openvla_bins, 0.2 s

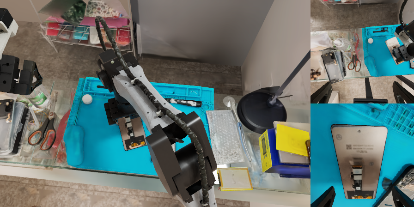R -73 45 776, 1 49 87, 96 -26 13, 86. L -289 -55 535, 7 3 100, 99 15 -7, 93. Camera 753, 0 -47 -88

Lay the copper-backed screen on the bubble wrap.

128 127 129 128 128 129 239 128 128 128 128 128 128 255
